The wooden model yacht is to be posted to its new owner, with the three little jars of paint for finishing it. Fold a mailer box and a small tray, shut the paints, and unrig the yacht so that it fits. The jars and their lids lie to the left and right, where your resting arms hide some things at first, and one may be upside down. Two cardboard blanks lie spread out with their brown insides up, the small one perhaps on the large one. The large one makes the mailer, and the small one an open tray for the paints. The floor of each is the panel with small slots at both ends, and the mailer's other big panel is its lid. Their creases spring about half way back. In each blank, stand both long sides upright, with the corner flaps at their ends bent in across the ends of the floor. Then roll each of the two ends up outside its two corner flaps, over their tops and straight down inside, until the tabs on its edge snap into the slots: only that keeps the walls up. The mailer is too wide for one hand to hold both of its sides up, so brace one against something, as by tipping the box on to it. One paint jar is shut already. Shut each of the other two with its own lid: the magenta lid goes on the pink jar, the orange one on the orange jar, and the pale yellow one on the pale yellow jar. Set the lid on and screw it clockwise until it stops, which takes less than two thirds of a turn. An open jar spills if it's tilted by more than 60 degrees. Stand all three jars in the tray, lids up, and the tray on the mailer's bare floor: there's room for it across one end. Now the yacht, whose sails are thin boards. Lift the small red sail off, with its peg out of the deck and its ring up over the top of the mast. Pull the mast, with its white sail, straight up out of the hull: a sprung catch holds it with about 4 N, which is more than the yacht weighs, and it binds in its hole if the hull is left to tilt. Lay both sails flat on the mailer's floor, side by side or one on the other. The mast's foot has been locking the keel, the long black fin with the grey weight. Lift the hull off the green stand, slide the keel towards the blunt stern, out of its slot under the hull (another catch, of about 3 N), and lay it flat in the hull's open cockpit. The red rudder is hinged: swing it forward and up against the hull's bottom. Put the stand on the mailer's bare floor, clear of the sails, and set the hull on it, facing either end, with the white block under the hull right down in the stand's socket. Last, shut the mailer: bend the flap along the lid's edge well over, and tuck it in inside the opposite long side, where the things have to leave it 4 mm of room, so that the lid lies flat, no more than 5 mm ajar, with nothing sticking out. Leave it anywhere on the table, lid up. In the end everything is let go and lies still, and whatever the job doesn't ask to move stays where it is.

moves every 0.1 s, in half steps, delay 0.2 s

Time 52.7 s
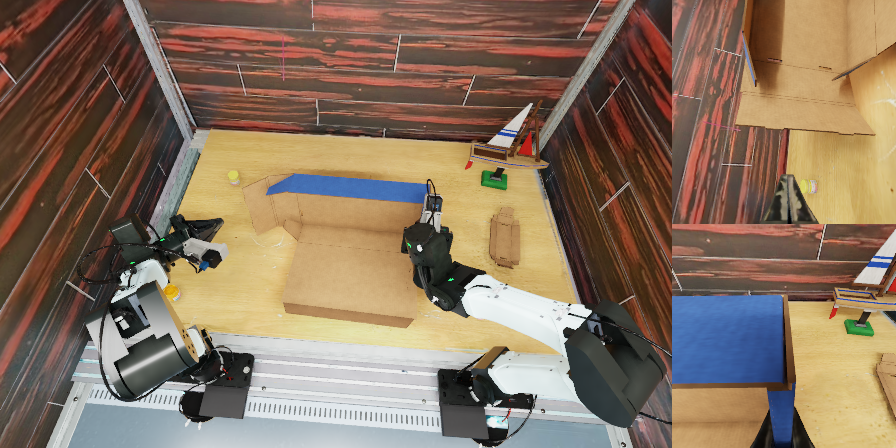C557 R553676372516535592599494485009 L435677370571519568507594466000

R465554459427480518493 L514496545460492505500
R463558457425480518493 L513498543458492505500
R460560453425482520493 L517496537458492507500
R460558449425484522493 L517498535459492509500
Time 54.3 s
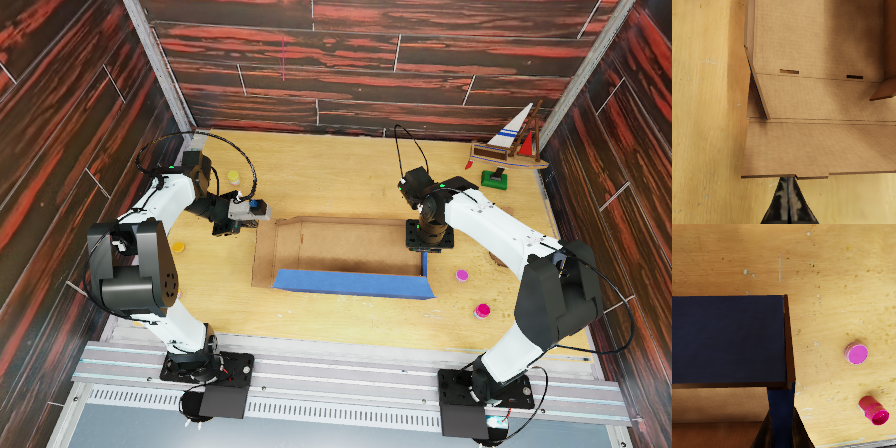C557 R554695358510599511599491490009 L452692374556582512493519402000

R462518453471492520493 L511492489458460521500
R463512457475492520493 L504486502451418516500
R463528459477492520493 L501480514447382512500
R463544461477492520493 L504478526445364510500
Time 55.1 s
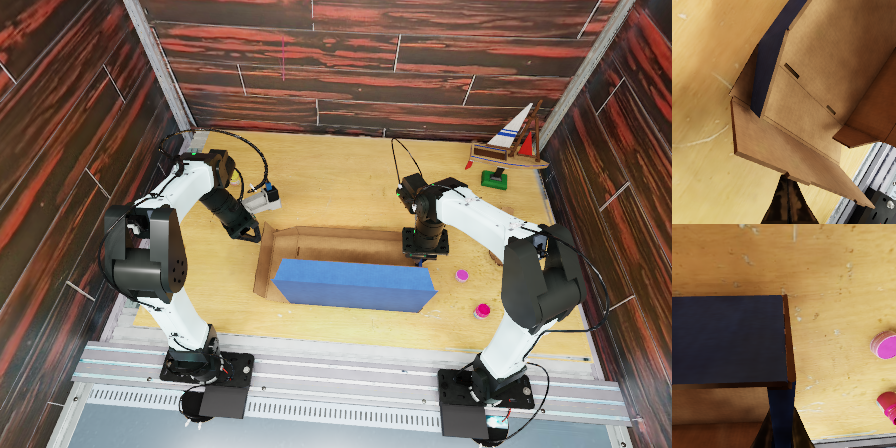C557 R552703354505600497599495491009 L453695366542590489555464425000

R480534473485494509493 L509476539460378507500
R484538473485494507493 L509476541474404506500
R482546473485494507493 L511476539490438503500
R484552473485494507493 L511476539504468500500
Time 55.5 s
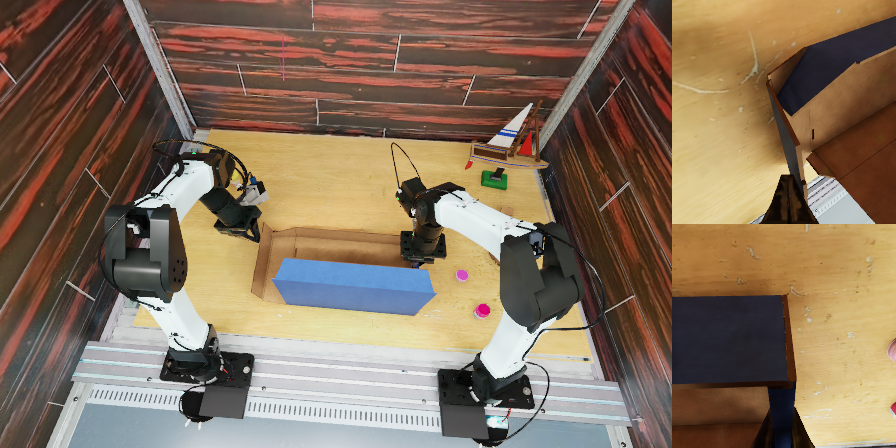C557 R551706354502600496600498491009 L453695365542590488586456476000

R484550471485494507493 L509476539512484499500
R484556469485494507493 L509476539516492499500
R484560469485494507493 L509476539518494499500
R483564467482494505493 L509480537518498499500
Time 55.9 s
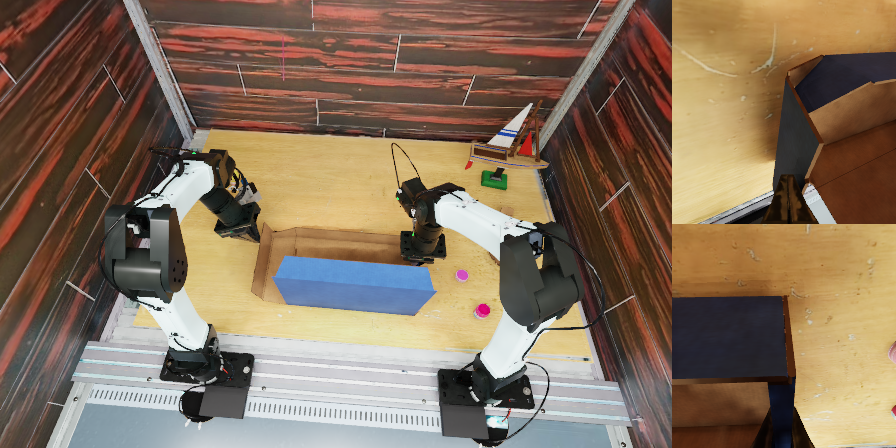C557 R551706354502600496600498491009 L453695365542590489590457496000

R485562465482494505493 L506484528514500499500
R485558461480494506493 L505488518510500499500
R485550461480496506493 L503492508506502500500
R485546459480496506493 L500496502
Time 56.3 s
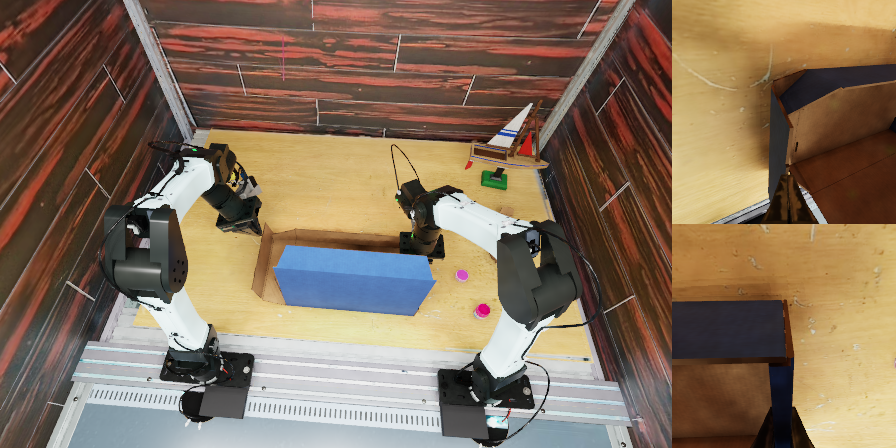C557 R551709355501600498600498491008 L454693369543590494590457496000

R485546459480496506493
R485544459480496506493
R485544457478496506493
R485544457478496506493
R485544457478496506493
R485542459480496506493
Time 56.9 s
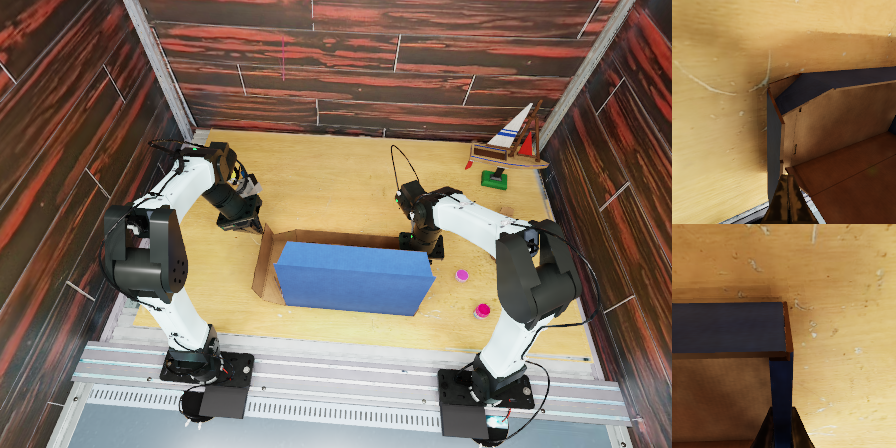C557 R551710356501600498600498491009 L454692370543590495590457495000

R485542459480496506493
R485542459480496506493
R485542459480496506493
R489528467484496505493
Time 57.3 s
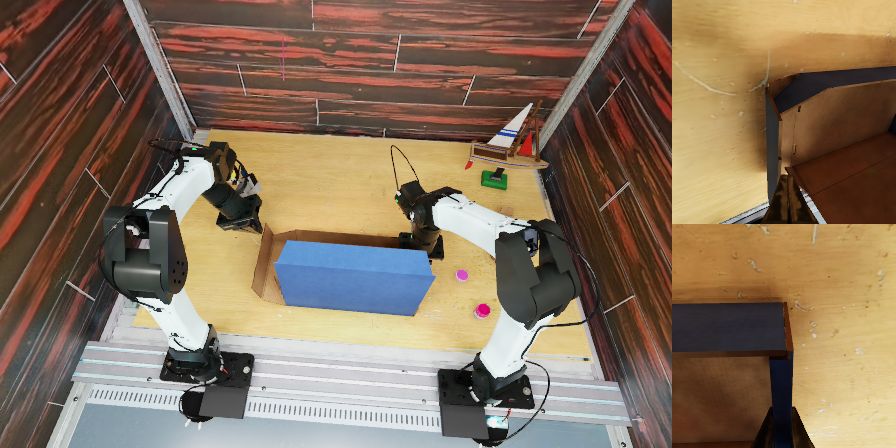C557 R551710356501600498600498491009 L454692370543590495590457495000

R492516475490496503493
R495504484494498502493
R497494492498498500493
R494492480496498502493
R490492469494496502493
R486496455490496505493
R482502445487496507493
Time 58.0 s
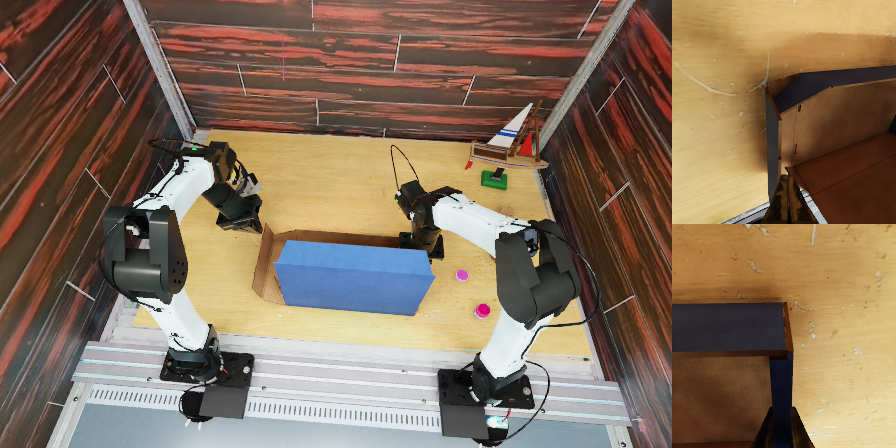C557 R551709356502600499600498492009 L454692370543590495590457494000

R481508441483496509493
R482510447483494509493
R482510453483494509493
R481508455483494509493
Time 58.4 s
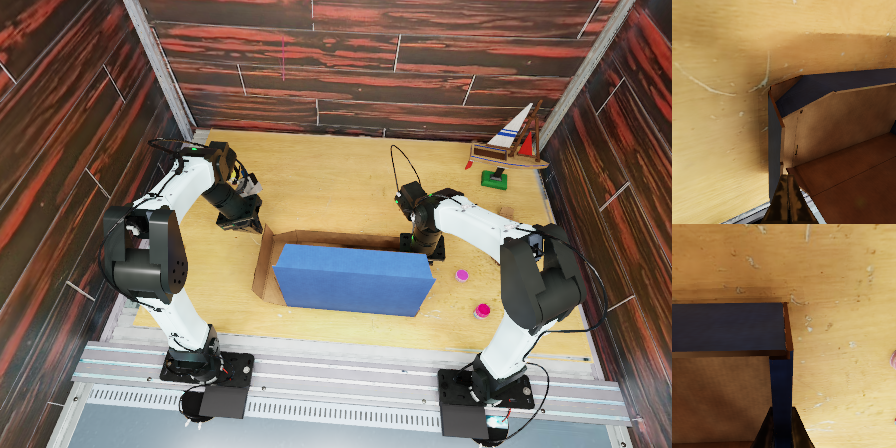C557 R551708355503600500600497491009 L454692370543590495590457494000

R481508455483494509493
R481514455483494509493
R483516461483494507493
R486518475487496507493
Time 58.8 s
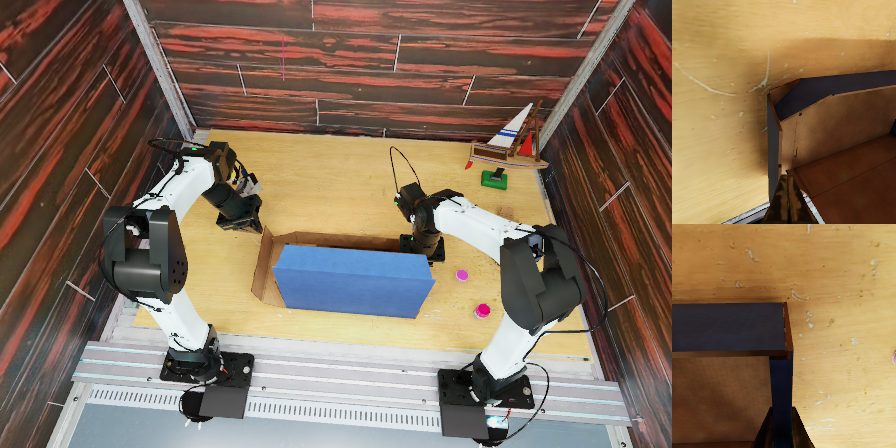C557 R551709353503600499600497492009 L454692370543590495590457494000

R487518487488498507493
R491522485488498505493
R492526481488498505493
R494528478488498505493
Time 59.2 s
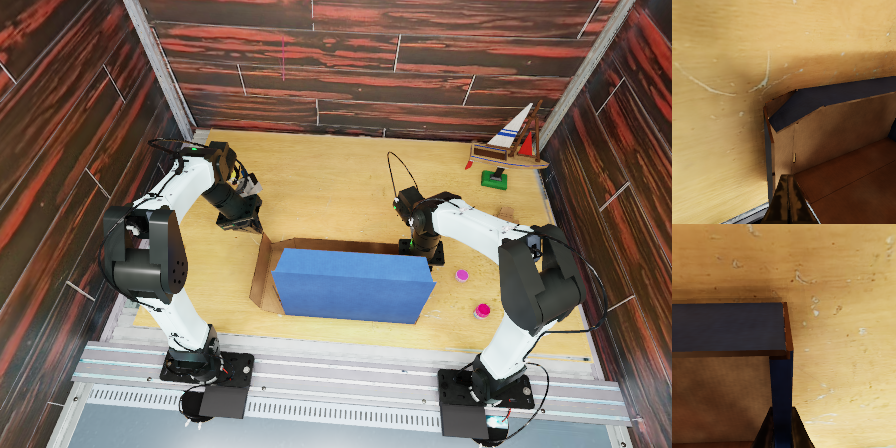C557 R551710351503600496600497493009 L454692370543590495590457494000

R494524480490498505493
R495520484490498503493
R495518484490498503493
R497518484490498503493
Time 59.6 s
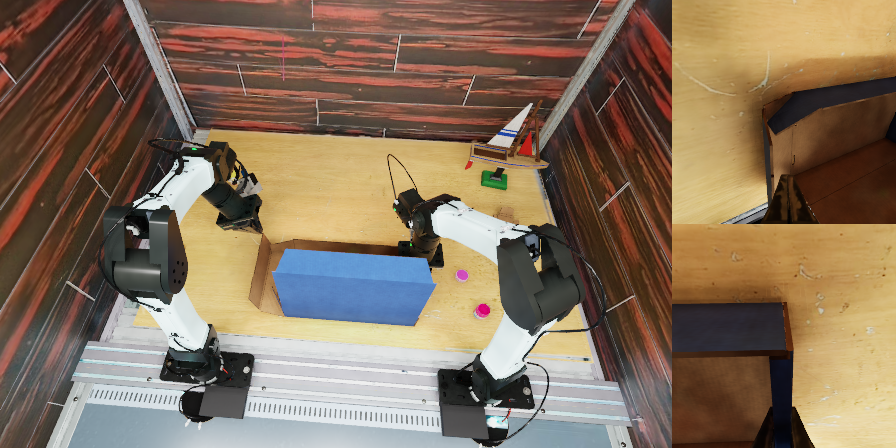C557 R550711350501600495600498493009 L454692370543590495590457494000

R495518484490498503493
R495518484490498503493
R497518484490498503493
R497518484490498503493
R501522486490498503493 L517504515501500514500
R505528488488498501493 L536510529502500528500
R505528488488498501493 L551516542503498542500
R503528486488496501493 L550530546500494548500
R503528486488496501493 L525558538496490548500
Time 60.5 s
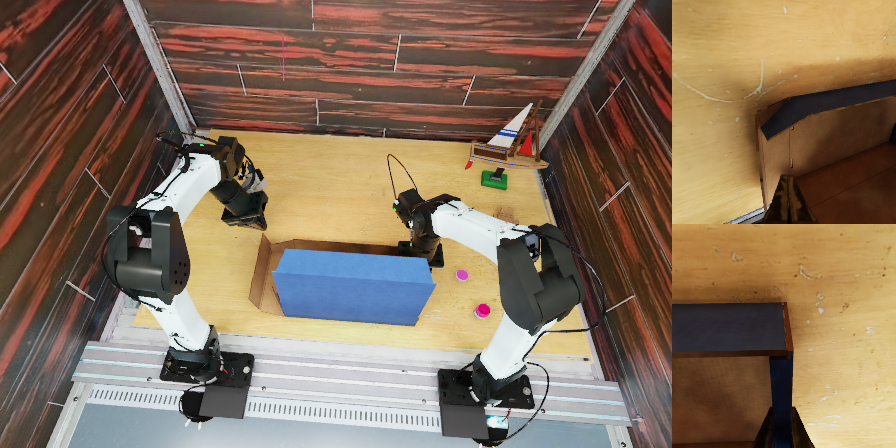C557 R550711350501600495600498493009 L459690372537593497592463490000

R503528486488496501493 L506574532497486544500
R503528486488496501493 L491588517497488538500
R503528486488496501493 L489592515498490530500
R503528486488496501493 L488598507500492522500
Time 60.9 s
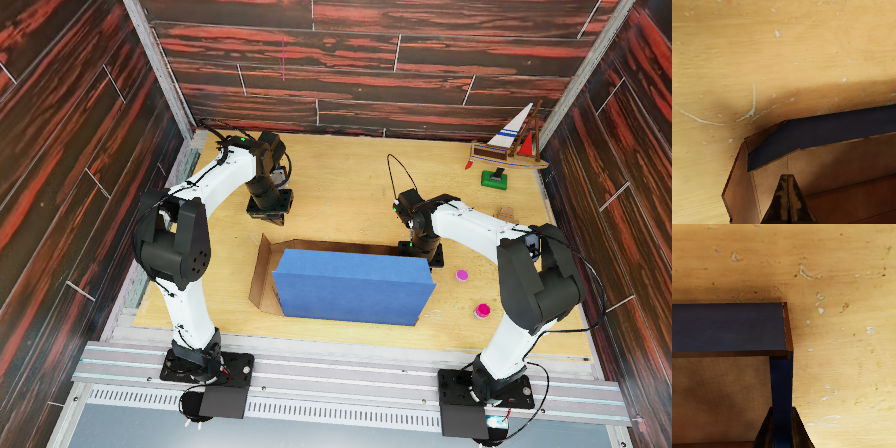C557 R550711350501600495600498493009 L467695378519598498598481489000

R503528486488496501493 L488604501497492516500
R503528486488496501493 L488580499499494510500
R503528486488496501493 L492554503499496508500
R503528486488496501493 L493534483500496504500
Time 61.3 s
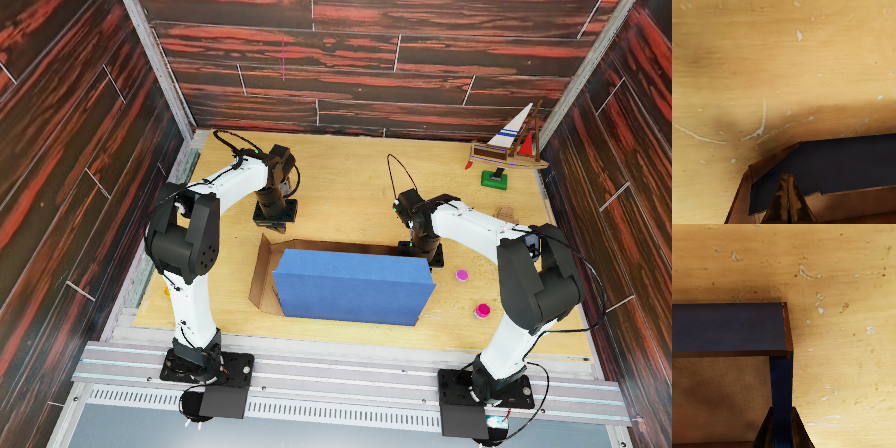C557 R550711350501600495600498493009 L466707378511599498599489491000

R503528486488496501493 L489530457
R503528486488496501493 L495526434496498504500
R503528486488496501493 L505510431
R503528486488498501493 L526502446
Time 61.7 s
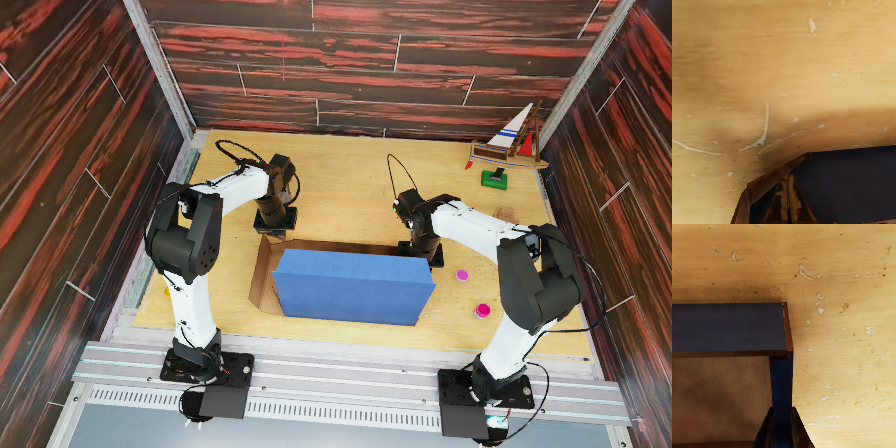C557 R550711350501600495600498493009 L465712375511599497599489492000

R503528486488498501493 L536506449
R503528486488498501493 L527512464498494504500
R503528486488498501493 L510514477496494504500
R503528486488498501493 L489484483496492500500
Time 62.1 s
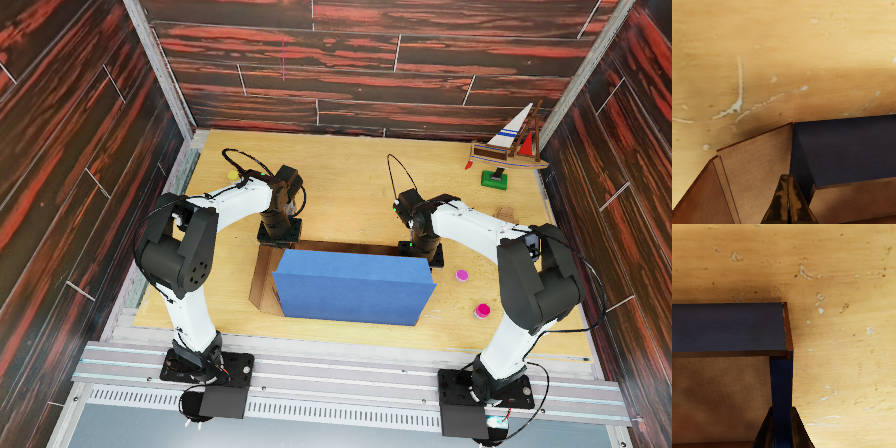C557 R550711350501600495600498493009 L470710367511599499599489490000

R503528486488498501493 L481456481496496498500
R503528486488498501493 L483458483
R503528486488498501493 L479442484497498492500
R503528486488498501493 L473436482495498488500
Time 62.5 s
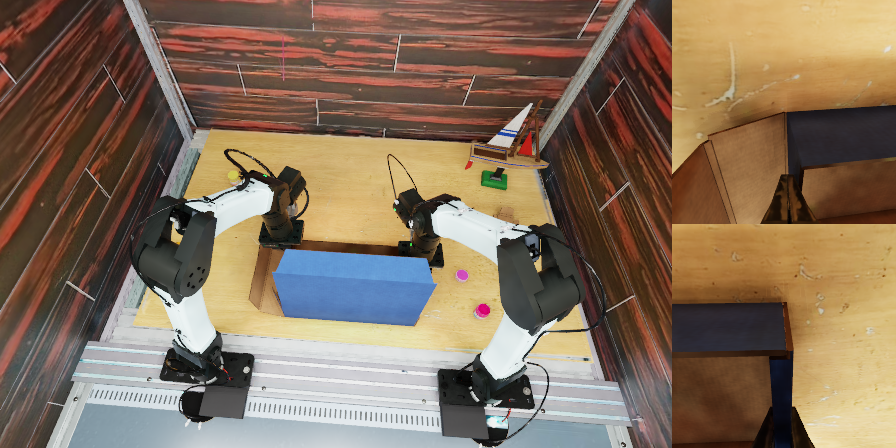C557 R550711350501600495600498493009 L470707365511599499599489491000

R503528486488498501493 L473452484495498490500
R503528486488498501493 L470450480494500480500
R503528486488498501493 L468454476492504471500
R503528486488498501493 L454464475491504461500
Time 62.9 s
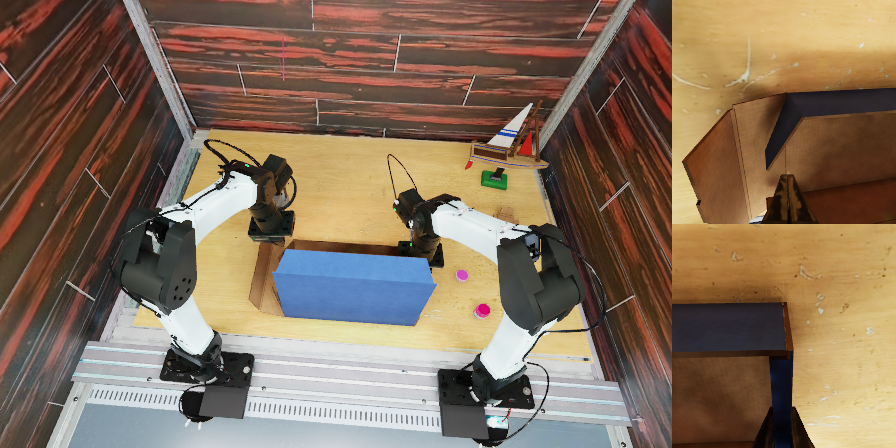C557 R550711350501600495600498493009 L467697365518598500598482493000

R503528486488498501493 L446476472490504455500
R503528486488498501493 L447496468490508451500
R503528486488498501493 L453508466490510451500
R503528486488498501493 L476510470491512461500
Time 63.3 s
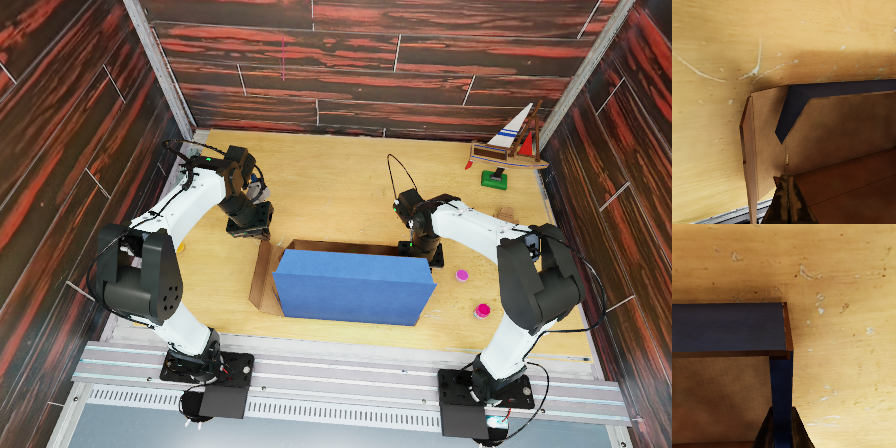C557 R550711350501600495600498493009 L458690364536593501593464497000

R503528486488498501493 L482512475495514462500
R503528486488498501493 L486516479495512462500
R503528486488498501493 L484524479491510463500
R503528486488498501493 L488524481490506473500
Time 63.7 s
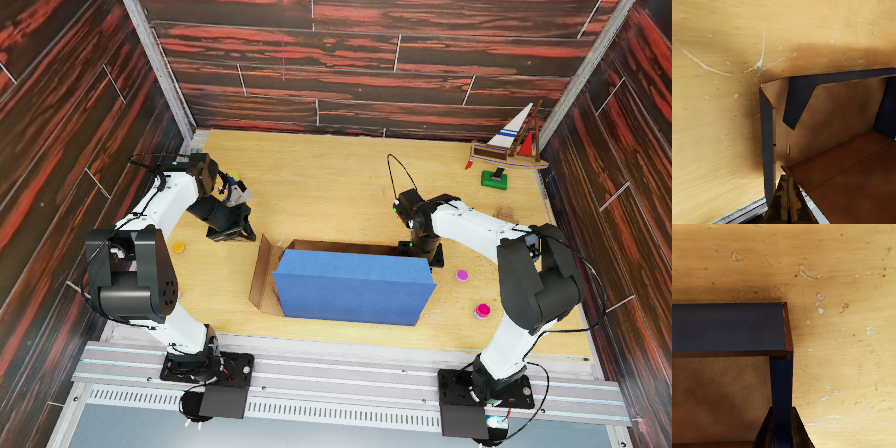C557 R550711350501600495600498493009 L451690363553585500585447495000

R503528486488498501493 L497520482490508475500
R503528486488498501493 L498518480492506477500
R503528486488498501493 L495520482490504477500
R503528486488498501493 L493520483490502477500
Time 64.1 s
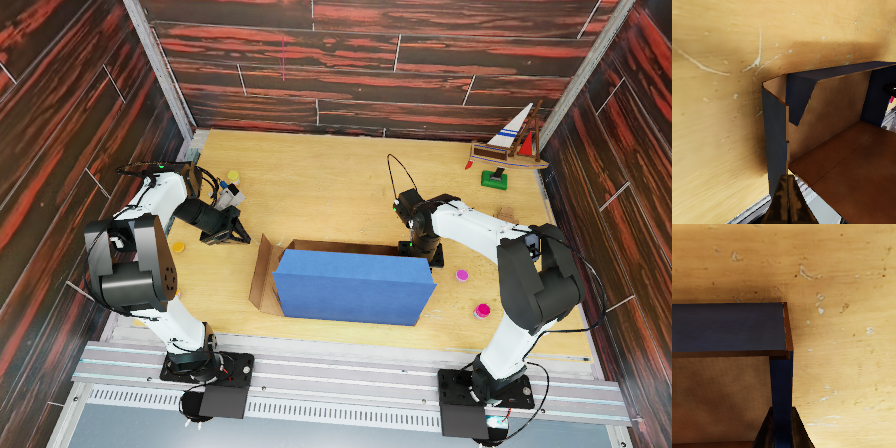C557 R550711350501600495600498493009 L448692363563578498578437493000

R503528486488498501493 L495520482488504477500
R503528486488498501493 L495518482488502477500
R503528486488498501493 L499516482488502481500
R503528486488498501493 L503510484491502485500
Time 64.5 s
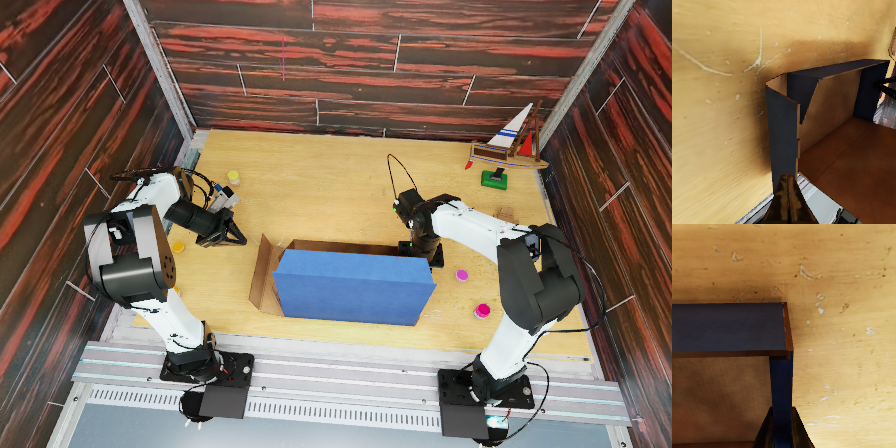C557 R550711350501600495600498493009 L445694363569573497572431493000

R503528486488498501493 L507506485491502489500
R503528486488498501493 L507506485491500491500
R503528486488498501493 L507506485491500491500
R503528486488498501493 L507506485489498491500
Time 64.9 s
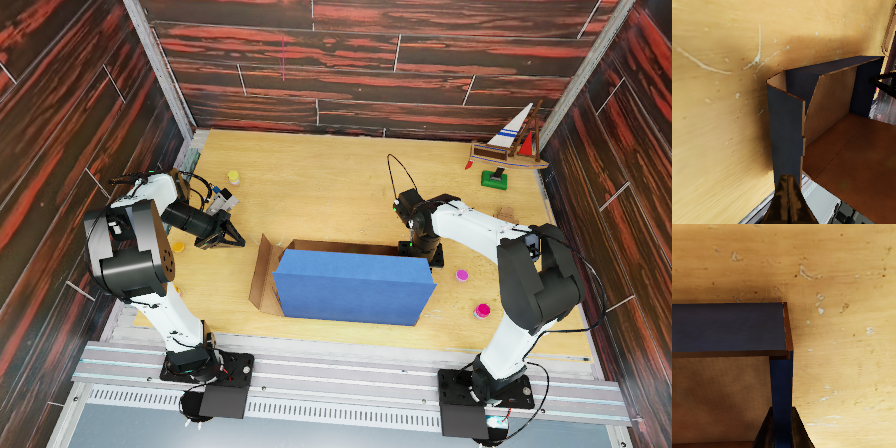C557 R550711350501600495600498493009 L444695362571570496570429492000

R503528486488498501493 L505508488489498493500
R503528486488498501493 L503506488492498495500
R503528486488498501493 L503504492
R503528486488498501493 L502502496
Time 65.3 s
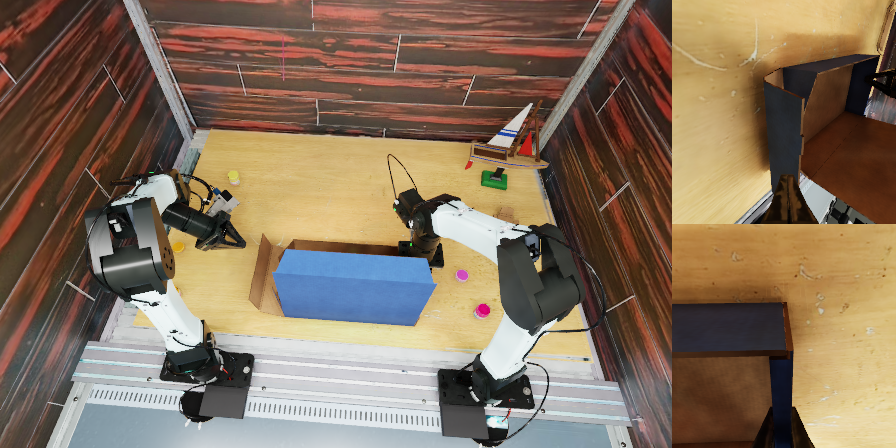C557 R550711350501600495600498493009 L445695361573568495567426494000

R503528486488498501493
R503528486488498501493
R503528486488498501493
R503528486488498501493 L500526498499500488514
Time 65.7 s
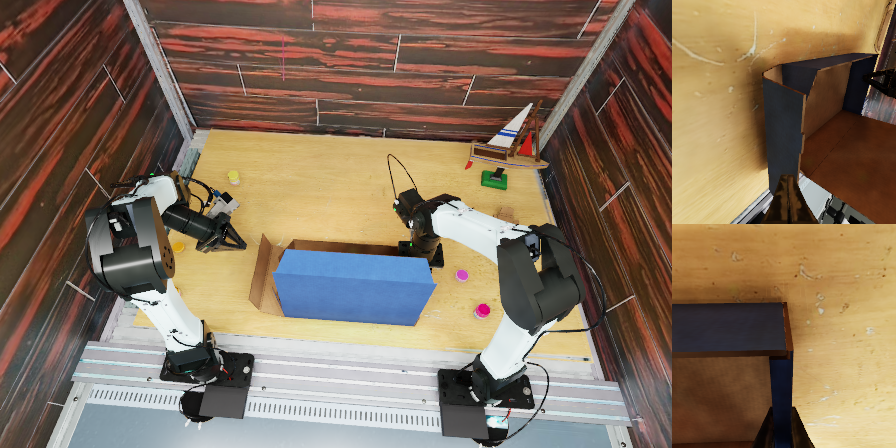C557 R550711350501600495600498493009 L445695361574567494567426496000

R503528486488498501493 L500552498498500476514
R503528486488498501493 L502572498497498464527
R503528486488498501493 L506574504505500461517
R503528486488498501493 L527548510511500463523
R503528486488498501493 L547526512515500465515
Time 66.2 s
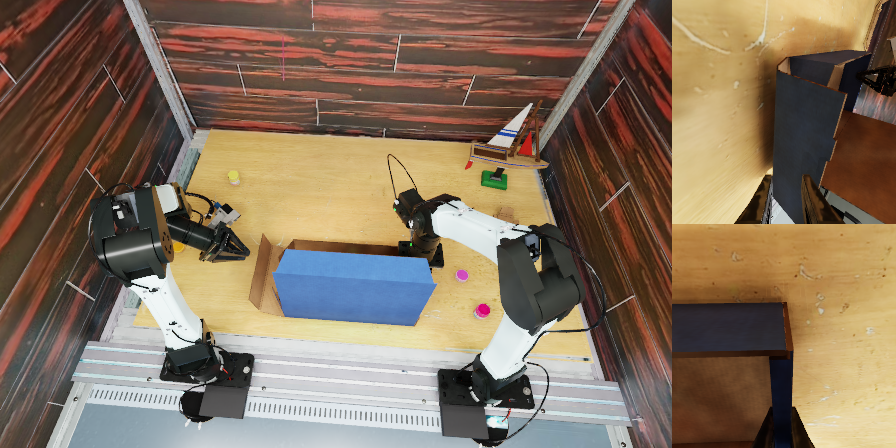C557 R550711350501600495600498493009 L445704358582556491556417503025

R503528486488498501493 L559498511516500473516
R503528486488498501493 L567484509512500479509
R503528486488498501493 L569478509511500485509
R503528486488498501493 L567474509507498489500
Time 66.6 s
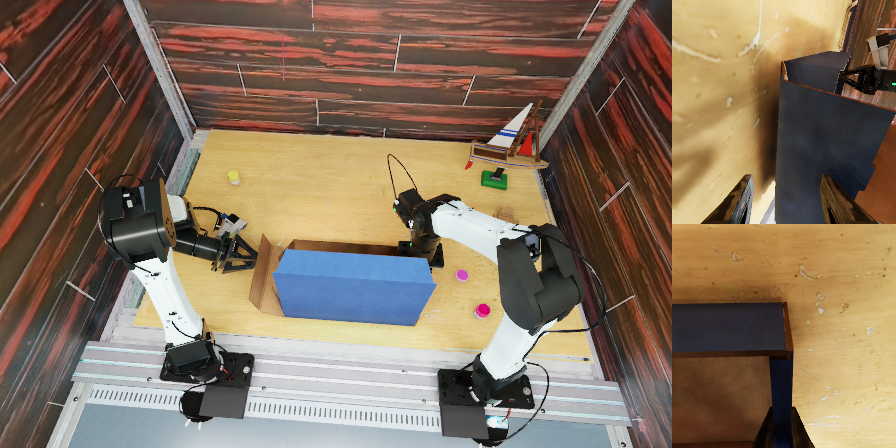C557 R550711350501600495600498493009 L451709358591541492541409502049

R503528486488498501493 L565470511508498493500
R503528486488498501493 L563470511508498495500
R503528486488498501493 L561474511506496500500
R503528486488498501493 L561478513504496504500
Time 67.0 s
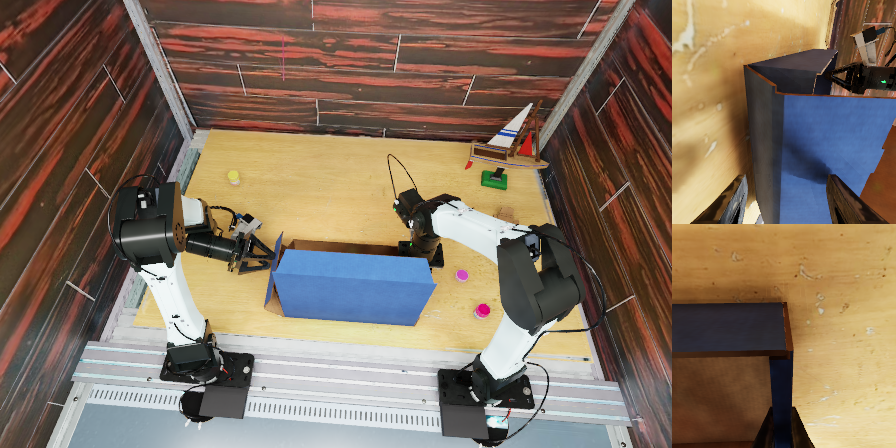C557 R550711350501600495600498493009 L462707357593536492537407500055

R503528486488498501493 L559482515505496508500
R503528486488498501493 L560484517505496510500
R503528486488498501493 L543488517504496506500
R503528486488498501493 L525490518504496504500
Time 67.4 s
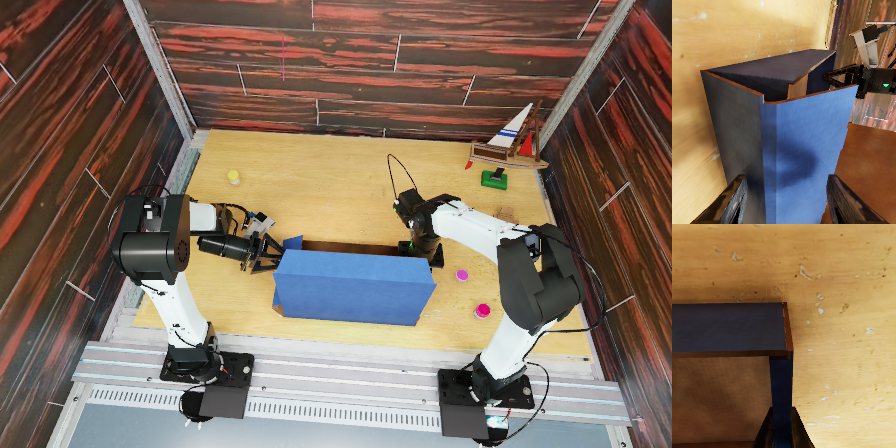C557 R550711350501600495600498493009 L470705356592539492539408500055

R503528486488498501493 L515496519505496518500
R503528486488498501493 L515498515510500531500
R503528486488498501493 L517502515516502545500
R501528486488498501493 L517504515514502551500
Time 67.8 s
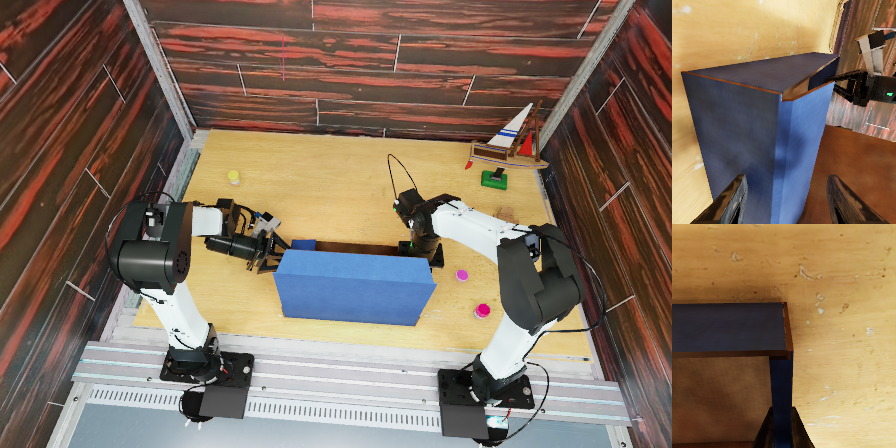C557 R550711350501600495600498493009 L474705356590543492544410504055

R501528486488498501493 L513506517512500553496
R501528486488498501493 L511508517510500555500
R501528486488498501493 L509508517510498555500
R501528486488498501493 L507506517512498555500
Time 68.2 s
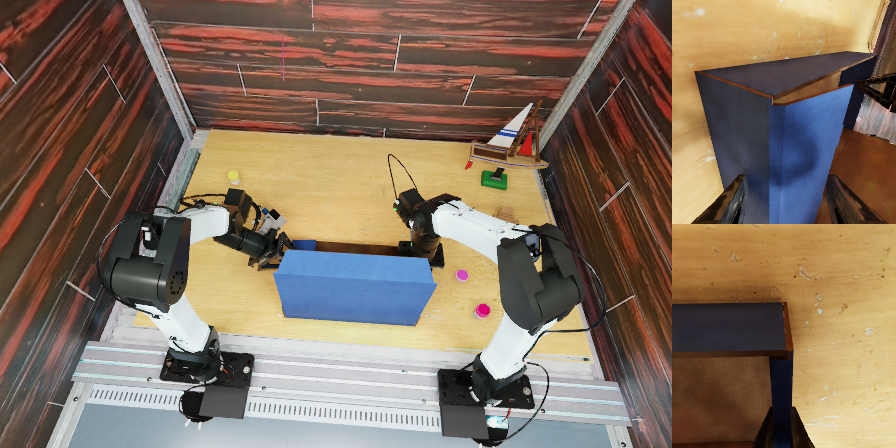C557 R551711350501600495600498493009 L475706356576564492564423500054

R501528486488498501493 L505506518512498555500
R501528486488498501493 L501504518512496555500
R501528486488498501493 L499504518512496555495
R501528486490498501493 L497504518512496555495
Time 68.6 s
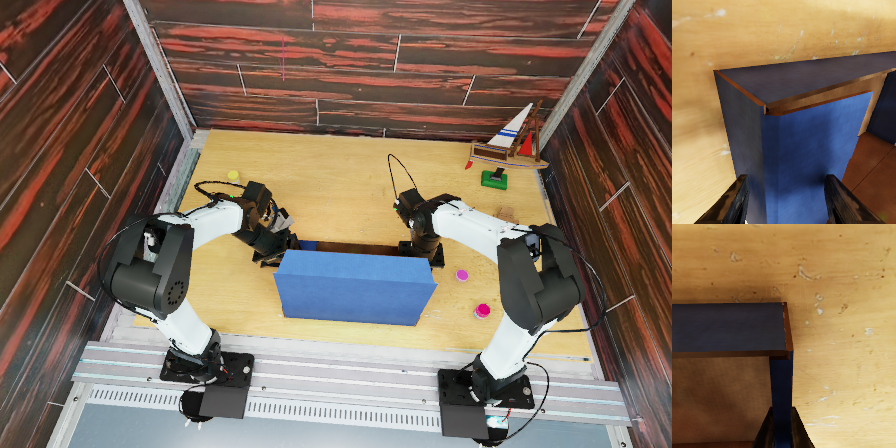C557 R551711350501600495600498493009 L476707356556582491582443496052

R501528486490498501493 L496504520512494555494
R501528486488498501493 L496504520512494555500
R501528486488498501493 L494506521512494555500
R501528486488498501493 L494506521512494557500
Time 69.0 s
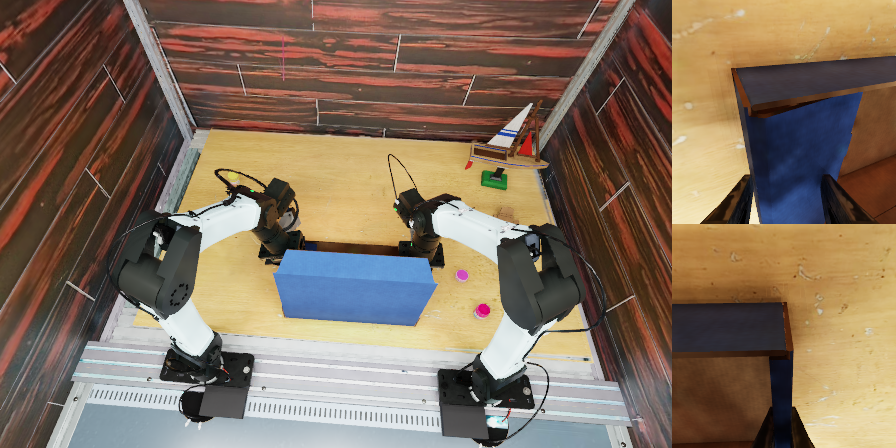C557 R551711350501600495600498493009 L476708355532594492594467493047

R501528486488498501493 L488516521514494549491
R501528486488498501493 L484524521513494541491
R501528486488498501493 L484528521514494527484
R501528486488498501493 L488528523513494515489
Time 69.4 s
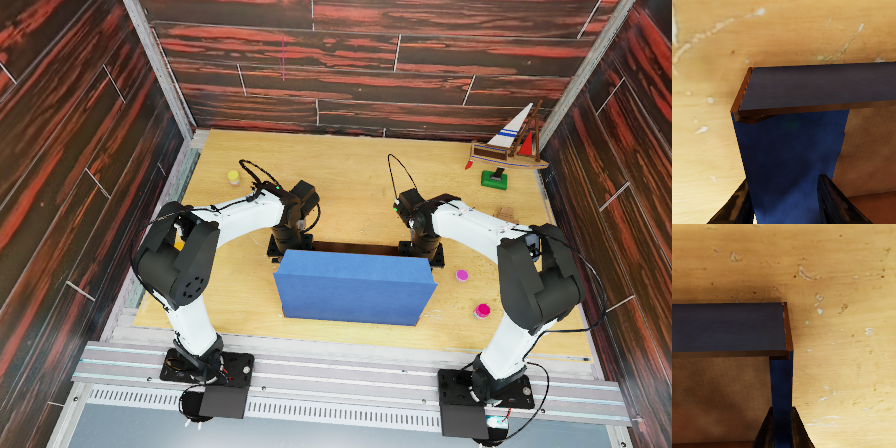C557 R551711350501600495600498493009 L476710355508599493599491491040

R501528486488498501493 L490524525515496509494
R501528486488498501493 L494522523512496505500
R501528486488498501493 L494522523512496505488
R501528486488498501493 L494522523510498505488
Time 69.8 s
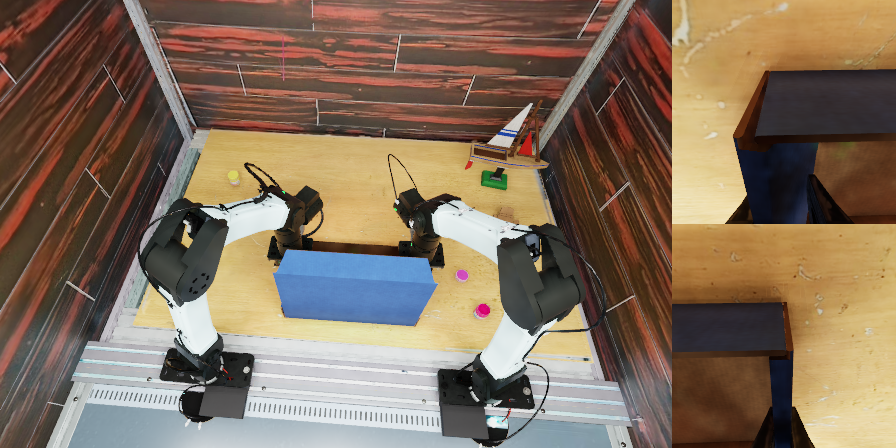C557 R551711350501600495600498493009 L474714355502600494600498492028

R501528486488498501493 L494522521510498505493
R501528486488498501493 L496524520510498503500
R501528486488498501493 L496524520510498503500
R501528486488498501493 L497522518508498503500
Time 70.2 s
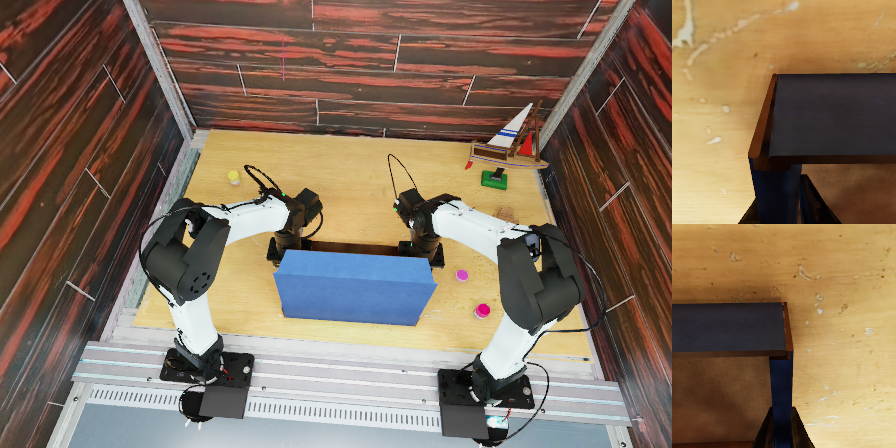C557 R551711350501600495600498493009 L473715356500600495600500492018

R501528486488498501493 L497518518508498503500
R501528486488498501493 L497518518508498503483
R501528486488498501493 L497518518508498503483
R501528486488498501493 L501518518508500501491
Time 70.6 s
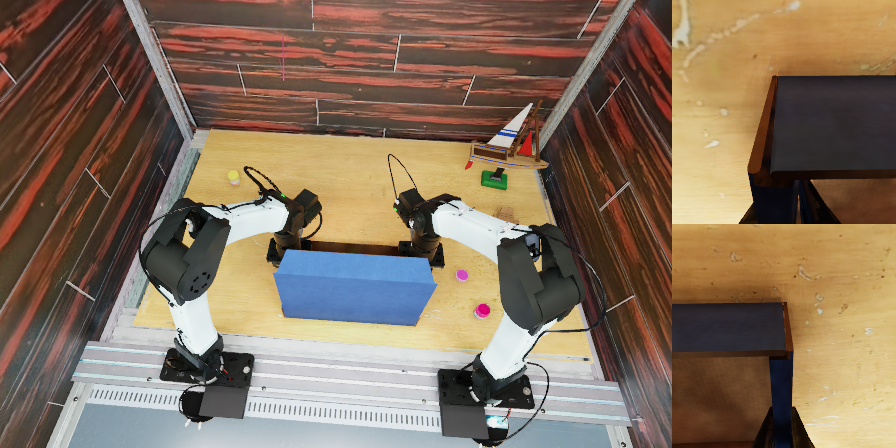C557 R551711350501600495600498493009 L472716356500600495600500493014

R501528486488498501493 L503516518510500501493
R501528486488498501493 L503516518510500501493
R501528486490498501493 L503516518510500501493
R501528486488498501493 L503518518510500501493
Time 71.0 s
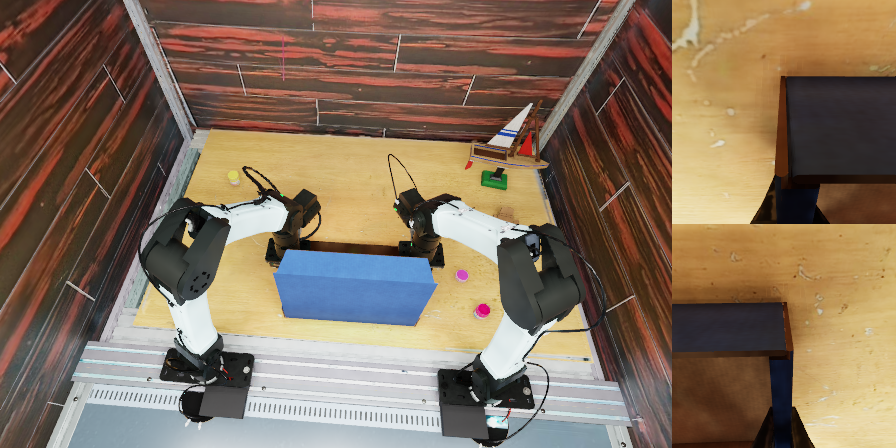C557 R551711350501600495600498493009 L472716356500600495600500493008

R501528486488498501493 L503516518510500501493
R501528486488498501493 L503518518510500501493
R501528486488498501493 L503518518510500501493
R501528486488498501493 L503516518510500501493
R501528486488498501493 L503516518510500501493
R501528486488498501493 L503518518510500501493
R501528486490498501493 L503518518510500501493
R501520490494498500493 L503512514504500502493
R500514494500500500493 L501508508500500500493
R500506496 L500504504
R502500502 L500500502
R502500502498500500515 L502500504502500500515
R502500502498500500515 L502500504502500500515
R500500500498500500512 L500502504502500500512
R496500502 L499502508
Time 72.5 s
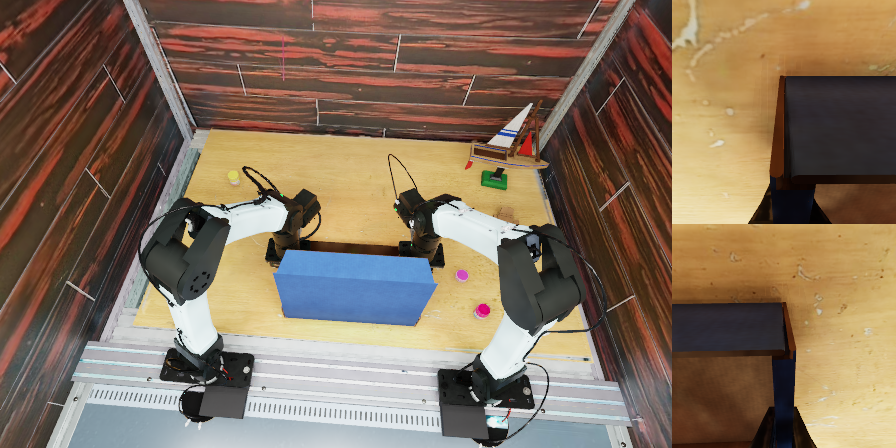C557 R551711350502600495600498494016 L472716355500600494600499493016

R494500502 L497502510506500504500
R492502503 L497500510506500504500
R492502503 L497500510
R492500503 L499500508
R492470503 L499486508
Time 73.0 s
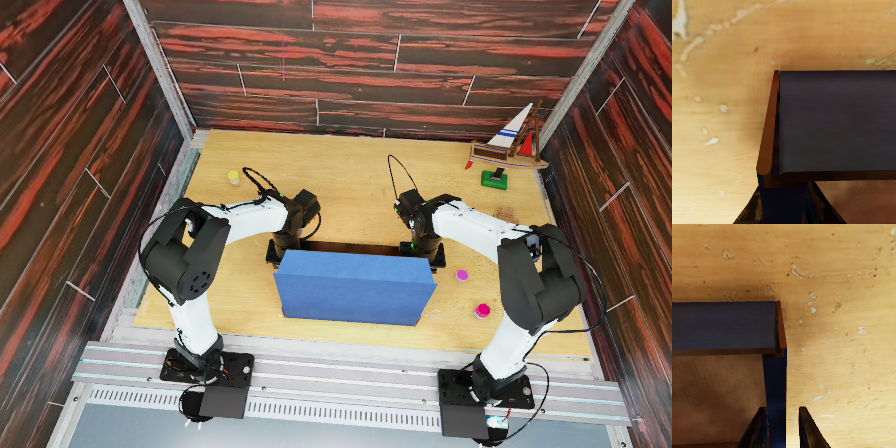C557 R552711350503600494600496494022 L472716355501600493600498493022

R494438504504500504500 L498472506
R496412504 L500458504
R500424496 L502456504
R503418492506500504500 L505448508
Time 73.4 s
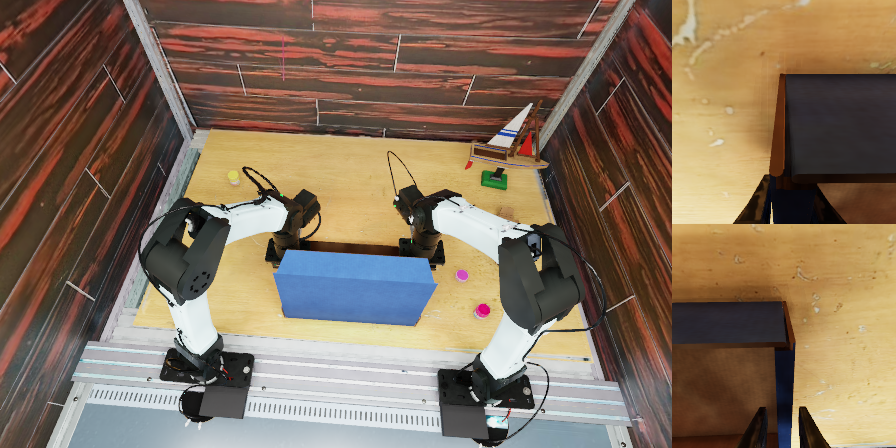C557 R551707351502600494600498494022 L472716355500600494600500493022

R505416486508500503500 L504440506
R505402488512500505500 L504434506
R503418492512500505500 L504442504
R503418492513500507500 L502442502
